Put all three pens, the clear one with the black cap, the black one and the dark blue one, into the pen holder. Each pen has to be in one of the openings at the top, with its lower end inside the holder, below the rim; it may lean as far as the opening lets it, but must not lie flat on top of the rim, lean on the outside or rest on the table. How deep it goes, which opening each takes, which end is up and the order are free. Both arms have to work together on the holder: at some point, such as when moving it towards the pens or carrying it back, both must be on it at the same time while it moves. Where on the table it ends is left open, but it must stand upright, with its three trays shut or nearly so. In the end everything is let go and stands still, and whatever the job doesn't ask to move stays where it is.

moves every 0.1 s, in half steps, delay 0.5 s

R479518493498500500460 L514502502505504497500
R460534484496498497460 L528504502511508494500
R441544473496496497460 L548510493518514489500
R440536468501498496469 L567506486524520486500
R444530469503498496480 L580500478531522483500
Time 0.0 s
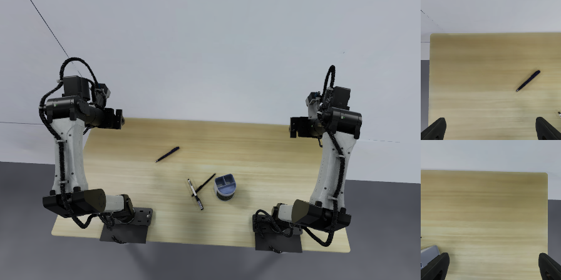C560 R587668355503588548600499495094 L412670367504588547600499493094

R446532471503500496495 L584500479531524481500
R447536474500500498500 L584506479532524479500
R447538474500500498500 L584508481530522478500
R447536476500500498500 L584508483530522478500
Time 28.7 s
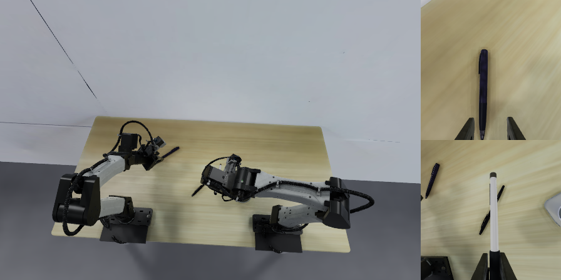C560 R510708321476589539586538467013 L447734361553575539560499420034

R526438476460528546490
R522438473462526547490
R520440473462526547490
R521442471464524547490
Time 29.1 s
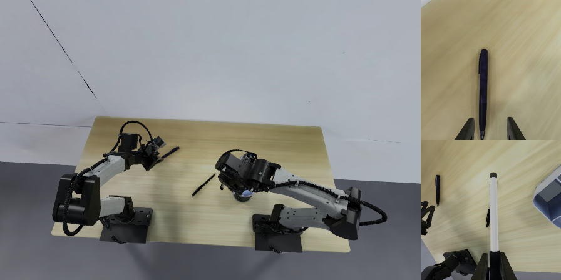C560 R517701321468590530572544446013 L447734361553575539560499420034

R521448469462524547490
R521454469462524549490
R519460467462522549490
R516464464464518547490
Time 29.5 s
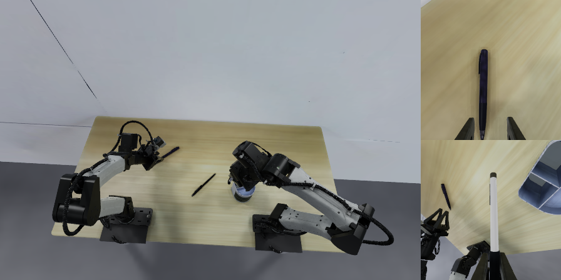C560 R524696322458588523552544427013 L447734361553575539560499420034

R514468464466518547490
R513470466466516547490
R513474470469518546490
R508474473471516546490
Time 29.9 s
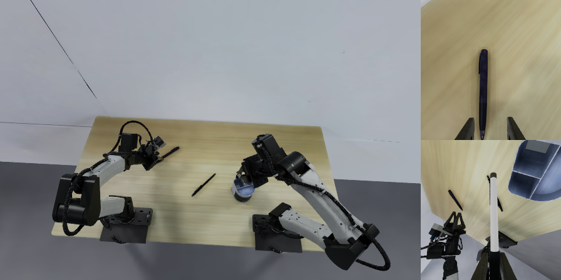C560 R530692323447583519529539413013 L447734361553575539560499420034

R503478478477512541490
R501480482482510538490
R496486485487506530490
R492490487492504527490
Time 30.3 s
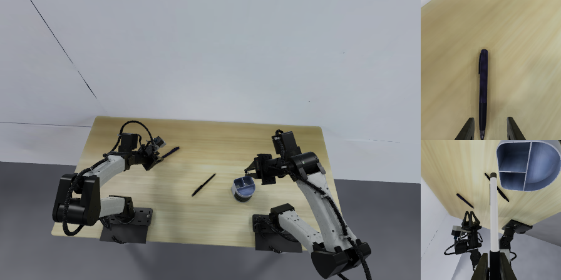C560 R537690323437576518506528404013 L447734361553575539560499420034

R488486486497500522490
R486486488499500520490
R487488490499500518490
R487490490499500518490
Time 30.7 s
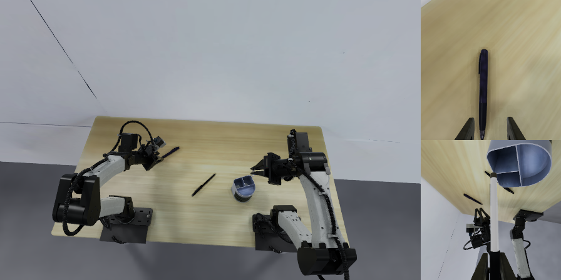C560 R541690324431570520490518402013 L447734361553575539560499420034

R487492490500500516490
R485494490500500516490
R485492492500500516490
R485486494504500515490
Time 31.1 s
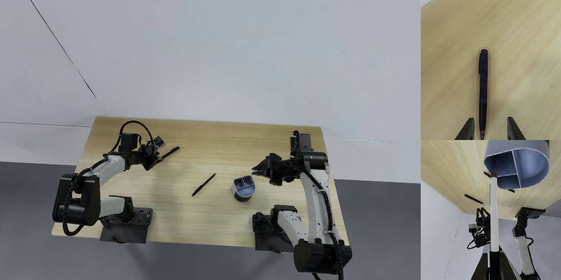C560 R542692324429568519488515402013 L447734361553575539560499420034

R484478498506500515490
R486478498506500515490
R486478498504500515490
R484478498506500515490
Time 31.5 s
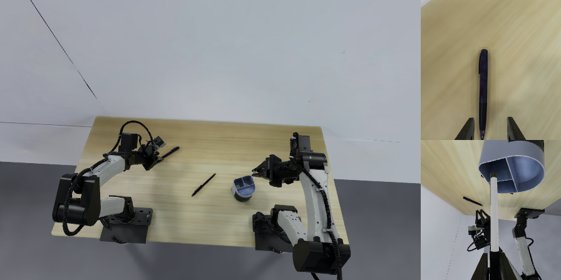C560 R543694323429568518487512402013 L447734361553575539560499420034

R486480498504500515490
R490484498502500510490
R492488497501500508490
R496492497
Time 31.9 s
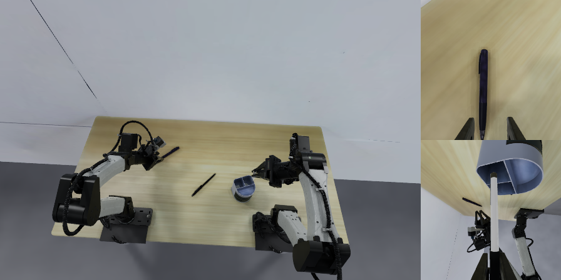C560 R543695323429568517487512402013 L447734361553575539560499420034

R498496498
hold
hold
hold
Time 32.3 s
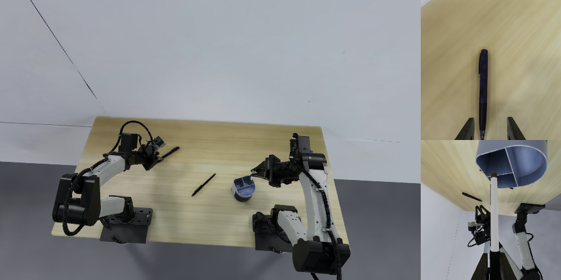C560 R541693323425564518487512402013 L447734361553575539560499420034

R497508504
R492514511495502503490
R492526513
R492536515500502502490
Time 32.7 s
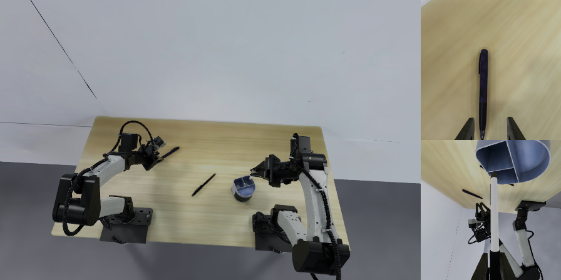C560 R541692323424562518486512402013 L447734361553575539560499420034

R494544513
R496550512
R496550510506498499490
R496550510506498499490
R496542510506498499490
R497536508506498499490
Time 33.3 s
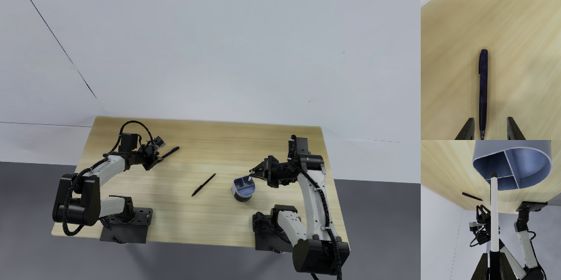C560 R540697324424562518484509402013 L447734361553575539560499420034

R497530508
R497526506504498501490
R499524506
R499522506
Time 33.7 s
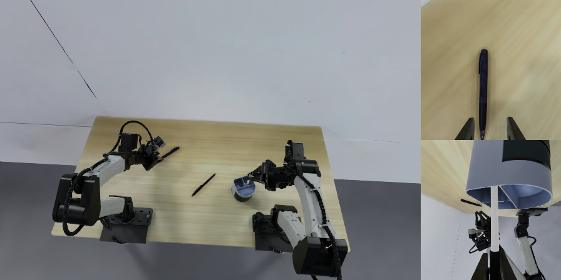C560 R540705324424562517484508402013 L447734361553575539560499420034

R499520508502498500490
R497520508
R497514508
R497516504500498498490
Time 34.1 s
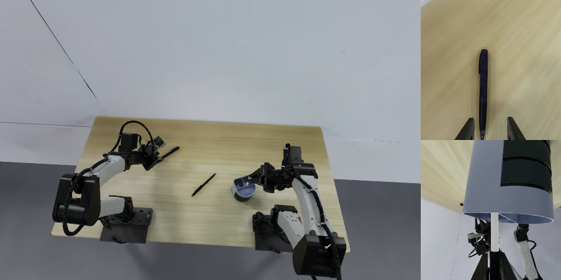C560 R540710324424562518484509402013 L447734361553575539560499420034

R500516502
R500516502
R498514502
R499510504
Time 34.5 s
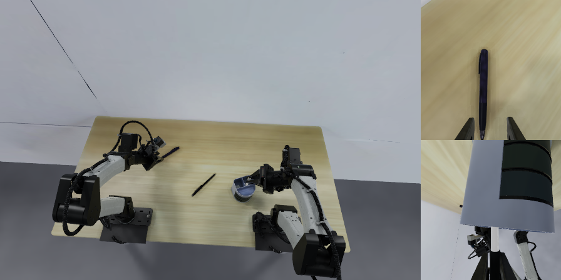C560 R540713324423562518484509402013 L447734361553575539560499420034

R501506504502498498517
R503504505504500499517
R501504504502500498514
R501504504
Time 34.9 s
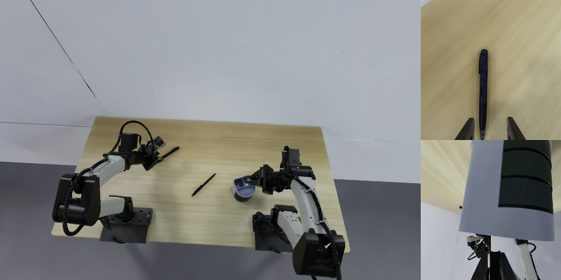C560 R540714324423562518484509402013 L447734361553575539560499420034

R501506504
R501506504
R499504504
R501504504
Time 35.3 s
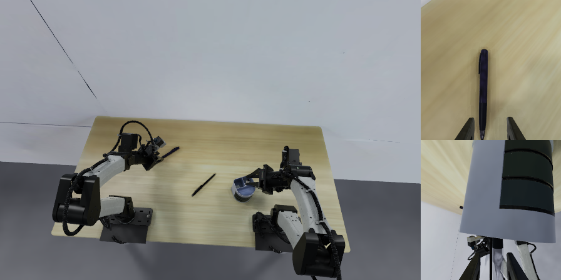C560 R540714324423562518484509402028 L447734361553575539560499420034

R502504502
R500504502
R500504500
hold
hold
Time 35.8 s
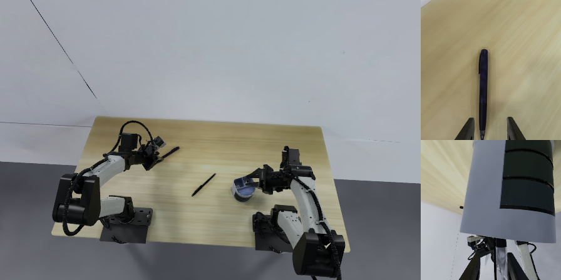C560 R540714324423562518484510402028 L447734361553575539560499420034

hold
hold
R508484489498494500500 L498508512502500500500
R516468476494490501500 L497518522506502501500
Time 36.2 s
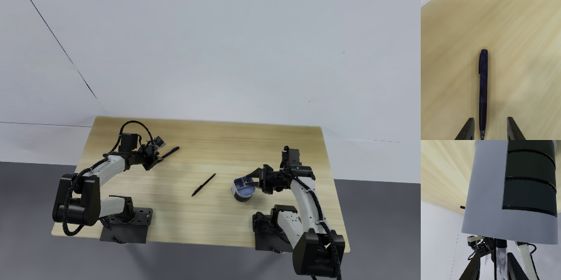C560 R540714324423562519484510402028 L447734361553575539560499420034

R529448482496496501500 L492536525506502501500
R538432490498502502500 L491548529508502499500
R538438504500514502500 L495548519506502499500
R535448511497522504500 L500540512506504499500
R528462518499526504500 L503524509507504497500
R524466526502528502500 L503518505504504499500
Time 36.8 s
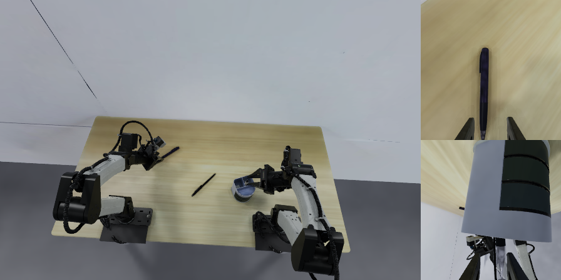C560 R542713324424562517485509402028 L446736361553576539560499420034

R519472523502526502500 L504514503502504498495
R519472523504524501500 L504514499500504498495
R517476521502522500500 L505510497500504498493
R515480519502520500500 L505508495500504498495
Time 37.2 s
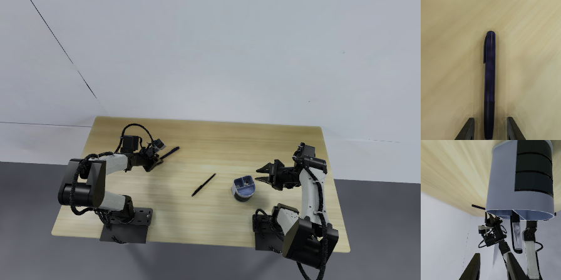C560 R550707327426563526475510404028 L444744362552577537561498421034

R515480519502520500500 L505508495500504498492
R517482519502520500500 L505508495500504498495
R514484516502518500500 L505508495500504498477
R512486514502516500500 L505508495500504498479
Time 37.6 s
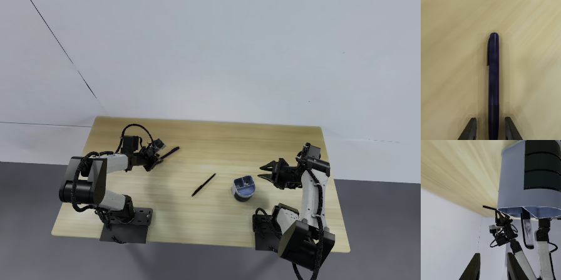C560 R552705330429563533465510407028 L444744364552576539561500421029

R509488509502512500500 L505508495500504498491
R507490507502508500500 L503508494500502498491
R505492505500506500500 L504496490494502499491
R506492503 L502482484486500498491
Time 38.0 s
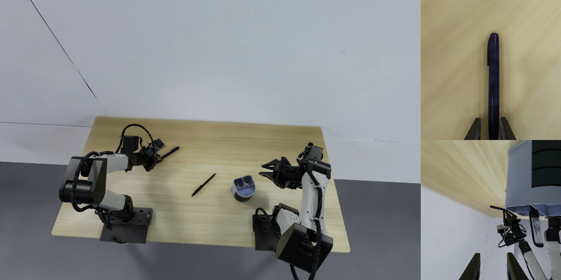C560 R554705332432562538458509410028 L444744364552576539561500420015

R504492503 L509456483482498497491
R504492503 L517430484479494493491
R502492502 L533418499474486486491
R502494502 L547420509467480481491
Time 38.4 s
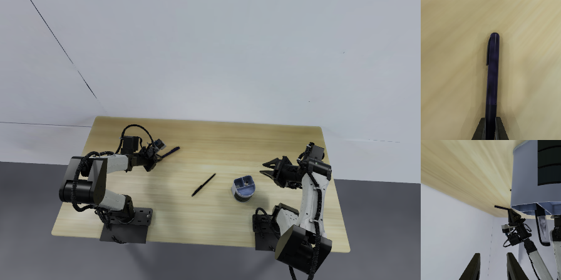C560 R555704333433562541454510412028 L445744364553575540560501420010

R502494502 L561432509455474475491
L569438509450470472491
L576446504443470473491
L579448500441468475491
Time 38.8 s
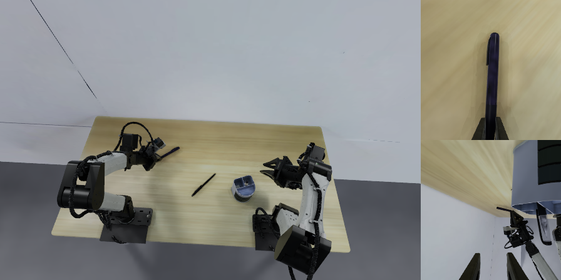C560 R555704333434562542453509412028 L445739363553577536561496421010

L580446496441468479491
L578446492440468481491
L579446488440468483491
L577448484439468487491
